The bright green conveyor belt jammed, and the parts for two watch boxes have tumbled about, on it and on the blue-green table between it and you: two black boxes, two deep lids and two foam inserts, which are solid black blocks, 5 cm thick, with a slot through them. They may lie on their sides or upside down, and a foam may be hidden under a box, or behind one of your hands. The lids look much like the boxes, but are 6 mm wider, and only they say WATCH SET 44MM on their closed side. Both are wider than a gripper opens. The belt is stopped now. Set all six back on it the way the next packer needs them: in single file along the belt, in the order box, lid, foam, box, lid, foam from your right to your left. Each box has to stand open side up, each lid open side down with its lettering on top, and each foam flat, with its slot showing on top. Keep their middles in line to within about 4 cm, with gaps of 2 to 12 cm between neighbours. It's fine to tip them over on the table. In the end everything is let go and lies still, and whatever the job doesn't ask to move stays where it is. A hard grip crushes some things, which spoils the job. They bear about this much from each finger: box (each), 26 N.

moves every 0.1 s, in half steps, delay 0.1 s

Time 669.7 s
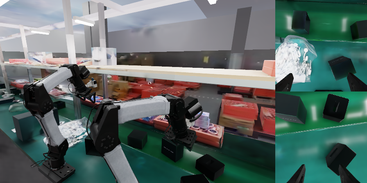C514 R554599385530589533572501431060 L420571473523589540586501448095

R573554512506508494500
R573552512507508491500
R573554512507510491500
R574552514507512491500
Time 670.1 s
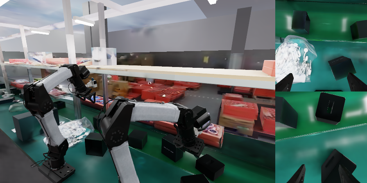C514 R564609386532589532569501428060 L420571473523589540586501448095

R577550517505512492500
R579546523505514492500
R580544524505514492500
R580538529505516492500
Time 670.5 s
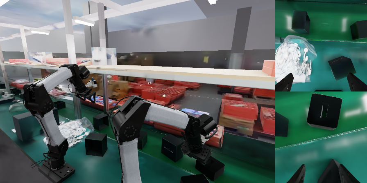C514 R573618388533589531565502424060 L420571473523589540586501448095

R584530536504516491500
R587524541506516490500
R587524544504516488500
R578524542504514491500
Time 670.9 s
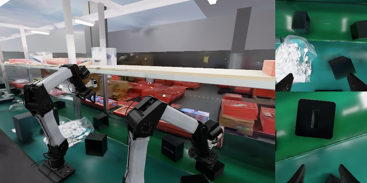C514 R584626392536589528559502419060 L420571473523589540586501448095

R568522536504512491500
R559518532502512492500
R542508524503508493500
R537506522503506493500
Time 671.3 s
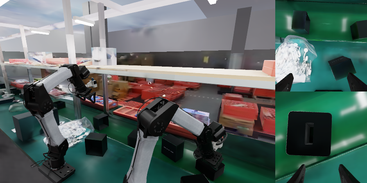C514 R592630396539588526555501416060 L420571473523589540586501448095

R532506518503506493500
R532508518501504495500
R528510520
R527508519502504496500
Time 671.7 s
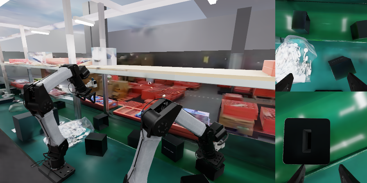C514 R595632398540588526553501415060 L420571473523589540586501448095

R525506518
R525508518
R525508518
R519504516
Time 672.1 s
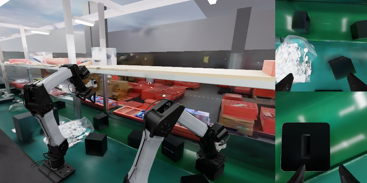C514 R598633399540588526552501414060 L420571473523589540586501448095

R513502513
R512500512
R512498512
R512498512
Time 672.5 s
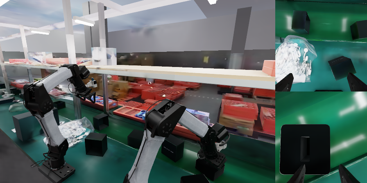C514 R598633399540588526552501414060 L420571473523589540586501448095

R508500509
R504502507
hold
hold
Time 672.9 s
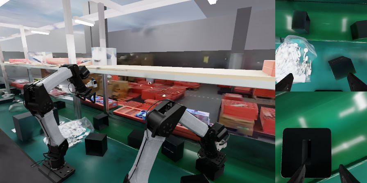C514 R599633401542587526552501414060 L420571473523589540586501448095

hold
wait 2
R510508506
R519518512
R522526513
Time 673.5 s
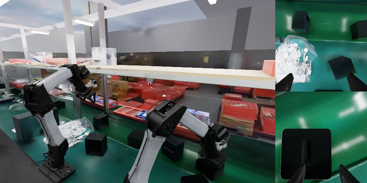C514 R601634401542587526552501414060 L420571473523589540586501448095

R516530511
R512526509
R515522510
R515522510
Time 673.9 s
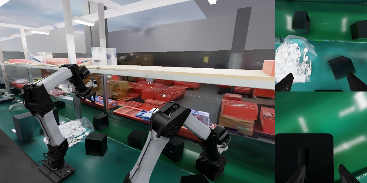C514 R603639403541587526552501414060 L420571473523589540586501448095

R515524510
R511522507
R509518507
R504508502
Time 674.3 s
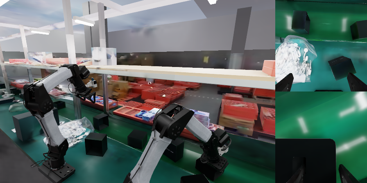C514 R605643404541587526552501414060 L420571473523589540586501448095

hold
R497502499500498500472
R495502499498498501472
R495502499498498501486
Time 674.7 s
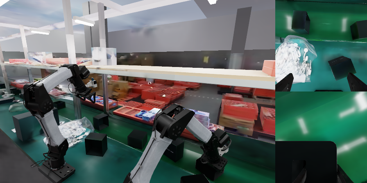C514 R605643405542587527552501414038 L420571473523589540586501448095

R493502500498498501495
R493502500498498501495
R492500502498498501495
R493490500498500501505
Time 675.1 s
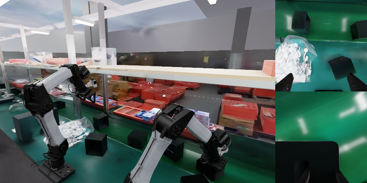C514 R605643405542587526552501415037 L420571473523589540586501448095

R493478500
R495460499
R495442499
R493446497
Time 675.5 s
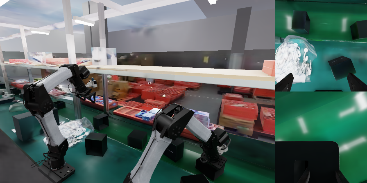C514 R605642405541587526552501415037 L420571473523589540586501448095

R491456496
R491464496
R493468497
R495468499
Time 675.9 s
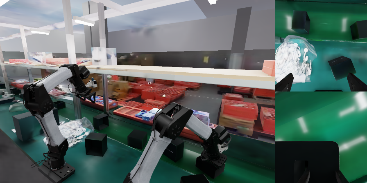C514 R604640405540588525552501415037 L420571473523589540586501448095

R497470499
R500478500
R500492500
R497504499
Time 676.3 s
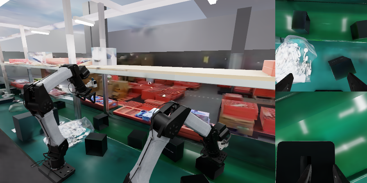C514 R605635405542587526552500415033 L420571473523589540586501448095

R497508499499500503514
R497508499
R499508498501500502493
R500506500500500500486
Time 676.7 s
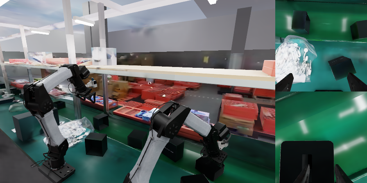C514 R604635405542587526552501415040 L420571473523589540586501448095

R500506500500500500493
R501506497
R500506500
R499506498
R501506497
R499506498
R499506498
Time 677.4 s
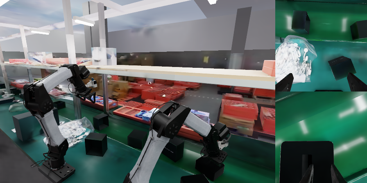C514 R605635405542587526552501415033 L420571473523589540586501448095

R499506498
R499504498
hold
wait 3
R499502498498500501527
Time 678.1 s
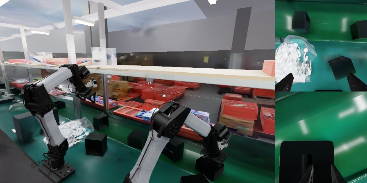C514 R604635405542587526552501415033 L420571473523589540586501448095

R498502497498498501527
R497502495500498500514
R496502493
R496500493
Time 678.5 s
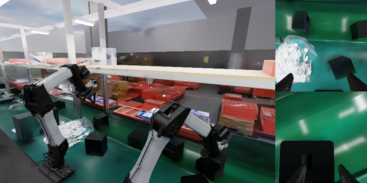C514 R604637405541587526552501415059 L420571473523589540586501448095

R498494497
R503496501
R503502501
R505510501
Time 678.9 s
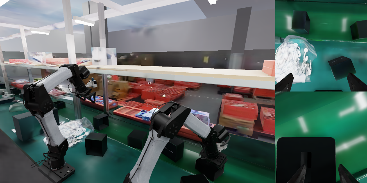C514 R603638404541588525552500415059 L420571473523589540586501448095

R505518501
R507522503
R507526503
R504530502
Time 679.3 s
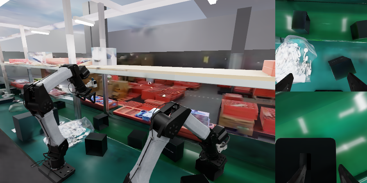C514 R604639405542587526552500415059 L420571473523589540586501448095

R503532501
R503530501
R503524501
R501518502
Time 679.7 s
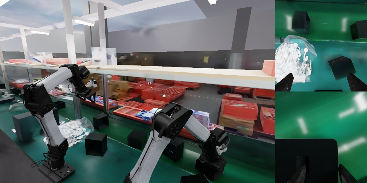C514 R604642405543586526552500415059 L420571473523589540586501448095

R498518501
R498516501499498503466
R497516502498498504466
R497516502498498504482
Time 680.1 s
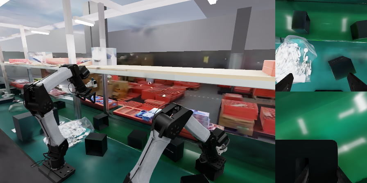C514 R604642405543586527552500415037 L420571473523589540586501448095

R497514502498498504489
R497514502499498503490
R495512503499498503490
R497512502
R497512502
R496512500
R496512500
R496512500
R496512500
R496512500
R496512500
R498494501
R498474501
R498456501
R500438500
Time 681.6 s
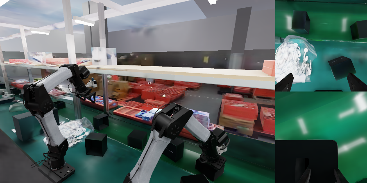C514 R604642405542587526553500415037 L420571473523589540586501448095

R501442502
R502448503
R499456503
R502456503
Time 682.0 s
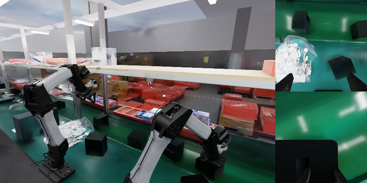C514 R603640404539589525553500415037 L420571473523589540586501448095

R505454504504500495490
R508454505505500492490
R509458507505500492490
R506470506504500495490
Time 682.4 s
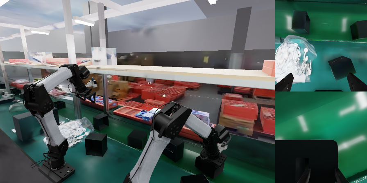C514 R604636405540588525553500415037 L420571473523589540586501448095

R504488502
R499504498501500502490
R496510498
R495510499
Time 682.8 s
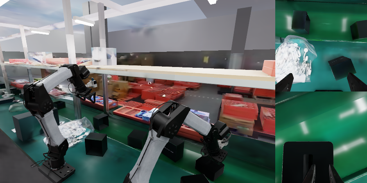C514 R605633405542587527553501415026 L420571473523589540586501448095

R500500500500500500500
R500500500
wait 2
R501504497500500500533
R500506496500500500533
R499510494498498501517
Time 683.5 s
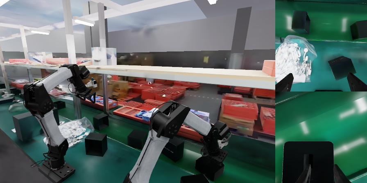C514 R604633405542587527553501415058 L420571473523589540586501448095

R499512494
R498516492
R497520490
R498528489
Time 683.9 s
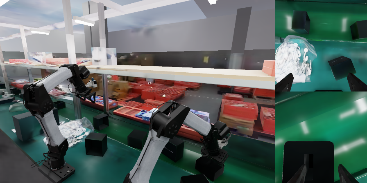C514 R604634405541587527554501416058 L420571473523589540586501448095

R502532492
R506536494
R507542496
R507548496
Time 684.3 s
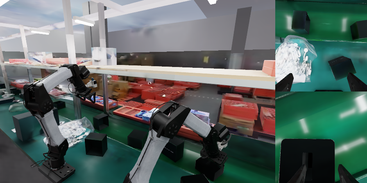C514 R604636405541587528554501416058 L420571473523589540586501448095

R507554496
R503552498499500503485
R501546497498500504485
R497538502498498504492
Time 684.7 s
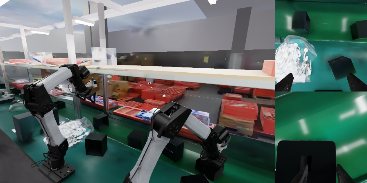C514 R604638405542586528554501416044 L420571473523589540586501448095

R494534506
R481534516498488504500
R470534525498480504500
R461534533498472504500
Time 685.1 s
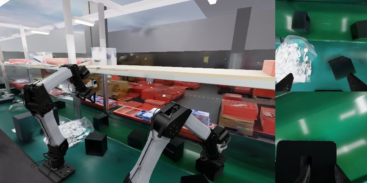C514 R604639405542586529556500417044 L420571473523589540586501448095

R454530544498466504500
R451524550499462503500
R451518550501460502500
R454516544501462502500
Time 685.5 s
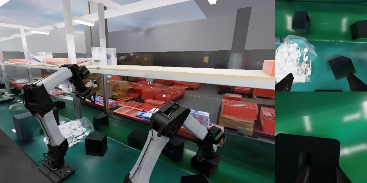C514 R597641412535587534569501427044 L420571473523589540586501448095

R460512538500468500500
R462510534501472502500
R468510524499478503500
R470510520499480503500
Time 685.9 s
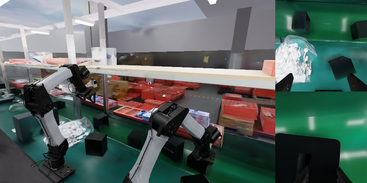C514 R594642416532586539578500437044 L420571473523589540586501448095

R471510517499484503500
R471510517499484503500
R469510518499484503500
R467510519500482504500
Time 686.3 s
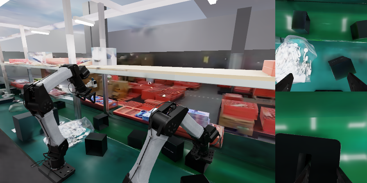C514 R592642418530586541581500441044 L420571473523589540586501448095

R468510517500484504500
R474510511499488505500
R477510509499490505500
R480510505499494505500
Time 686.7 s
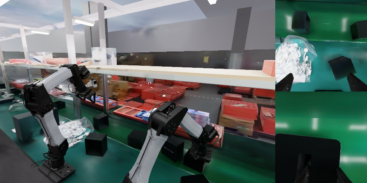C514 R591642420528586542584500445044 L420571473523589540586501448095

R480510505499494505500
R480510505499494505500
R480510505499494505500
R481510504499496505500
R483510503499496505500
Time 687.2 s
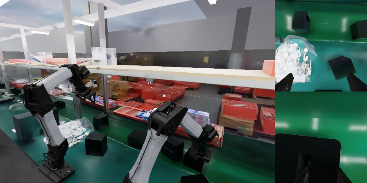C514 R591642420527586543584500446044 L420571473523589540586501448095

R487510501
R490508499
R493508497
R495508496
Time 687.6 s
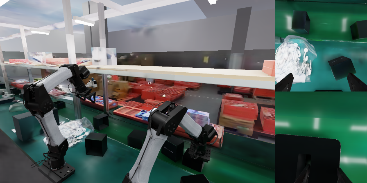C514 R589642421526587543585501447044 L420571473523589540586501448095

R495506496
R496506498
R498506497
R498506497
R498506497
R498506497
R498504497
R498504497
R498504497
R498504497
R498504497
R498504497
R499504498
R497500499
R496496500
R495484499
R493470497
R495454496
R498442497
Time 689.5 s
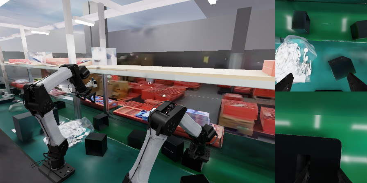C514 R586642419522588541585503448044 L420571473523589540586501448095

R504418500503500493500
R511392503506498487500
R513380518503486482500
R510380529500474477500
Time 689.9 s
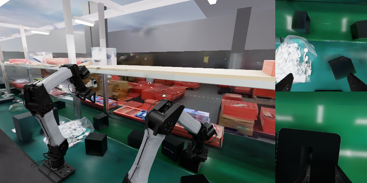C514 R582635417517591538586505449044 L420571473523589540586501448095

R503396536496464477500
R492414533489456478500
R490422529485454479500
R491422528484452477500
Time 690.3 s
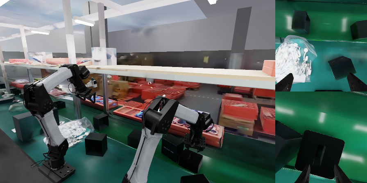C514 R577625422512592537595500468044 L420571473523589540586501448095

R490434529482452478540
R487452529480452479540
R481472530480452482532
R479488531478452483512
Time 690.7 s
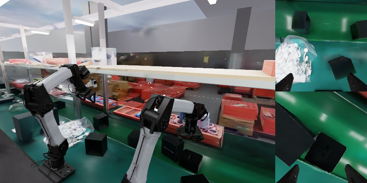C514 R571617427509595531600492494088 L420571473523589540586501448095

R479494531478452483506
R481490535480452482500
R484486535482452481500
R485486537482452481500
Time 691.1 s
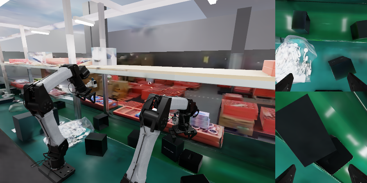C514 R563618431504598521597491522094 L420571473523589540586501448095

R487488536483454482500
R491490531485460483500
R497490525488468484500
R510490517494480485500
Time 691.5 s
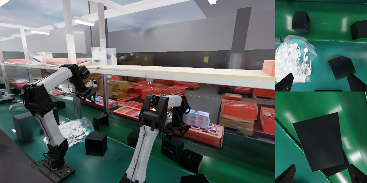C514 R556617435503599513589492544094 L420571473523589540586501448095

R514488520496484486500
R517490520496486486500
R514490524498484485500
R511490526499484487500
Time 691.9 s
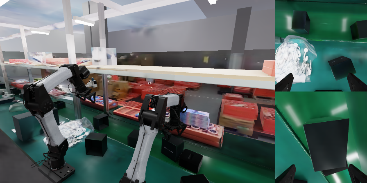C514 R554617436504600509585492553094 L420571473523589540586501448095

R511490526499484487500
R514490527499486487500
R517490525500490488500
R521492520503494489500
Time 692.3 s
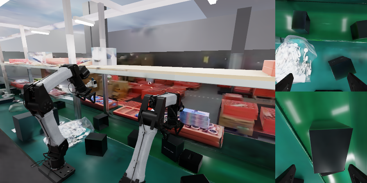C514 R552617438504600506580493560094 L420571473523589540586501448095

R525492518504498488500
R526492517506500490500
R526492517506500490500
R525492518506500490500
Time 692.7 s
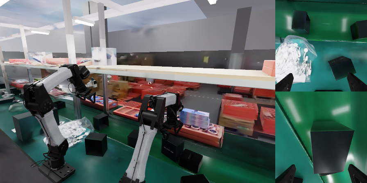C514 R552617438505600506579493561094 L420571473523589540586501448095

R523492514506502490500
R518494510503502493500
R511498507
R509498507
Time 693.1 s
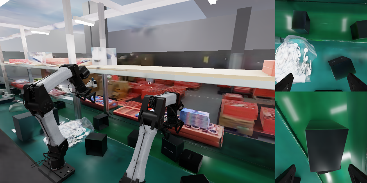C514 R554616440508599507579489561094 L420571473523589540586501448095

hold
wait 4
R502512508
R504524514
R509544518
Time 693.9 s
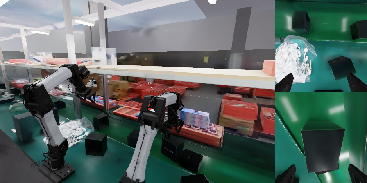C514 R555617441509599507579489561094 L420571473523589540586501448095

R511556519
R511562514
R507566508
R505550504
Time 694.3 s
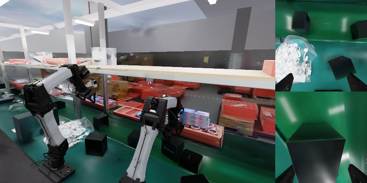C514 R557626443509599507579489561094 L420571473523589540586501448095

R499528498
R493510492
R491504489
R491494489
